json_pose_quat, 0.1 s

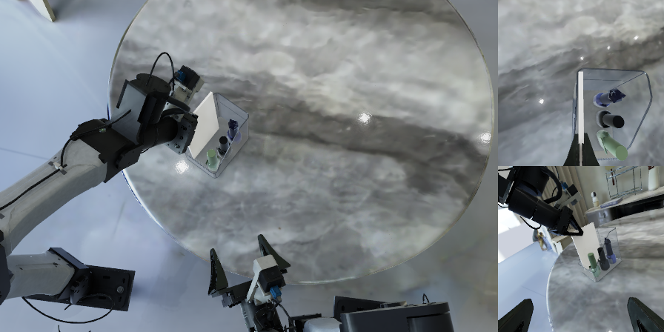R 97 -5 149, 90 43 -3, 40 -86 -31, 91. L 337 117 137, 53 -40 -75, -49 -87 11, 4. Camera 9 -34 957, 29 3 -96, 12 -99 0
{"right": {"position": [0.097, -0.005, 0.149], "rotation": [0.259, -0.715, -0.047, -0.648], "gripper": 0.091}, "left": {"position": [0.337, 0.117, 0.137], "rotation": [0.139, 0.909, -0.218, 0.326], "gripper": 0.004}}

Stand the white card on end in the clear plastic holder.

{"right": {"gripper": 0.092}, "left": {"rotation": [0.139, 0.909, -0.219, 0.326], "gripper": 0.030}}
